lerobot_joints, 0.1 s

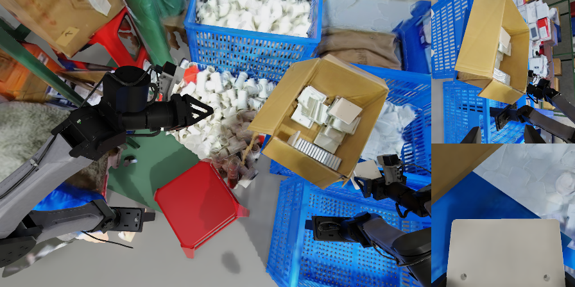R joints -59 70 24 -33 -36 -71, 182 -498 34, 58 19 -79, 28 -96 -2, 86. L joints -42 80 81 -31 25 -58, 264 72 337, 30 -83 -47, -15 -53 84, 39. Camera 37 25 803, 31 3 -95, 4 -100 -2
{"right_j1.pos": -59.1, "right_j2.pos": 70.1, "right_j3.pos": 23.7, "right_j4.pos": -33.2, "right_j5.pos": -35.8, "right_j6.pos": -71.4, "right_grip.pos": 94, "left_j1.pos": -41.8, "left_j2.pos": 79.6, "left_j3.pos": 81.0, "left_j4.pos": -31.4, "left_j5.pos": 25.3, "left_j6.pos": -57.8, "left_grip.pos": 42}

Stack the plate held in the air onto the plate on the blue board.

{"right_j1.pos": -59.9, "right_j2.pos": 69.8, "right_j3.pos": 23.1, "right_j4.pos": -34.0, "right_j5.pos": -37.1, "right_j6.pos": -72.0, "right_grip.pos": 76, "left_j1.pos": -41.8, "left_j2.pos": 79.8, "left_j3.pos": 81.1, "left_j4.pos": -31.8, "left_j5.pos": 25.2, "left_j6.pos": -57.8, "left_grip.pos": 43}
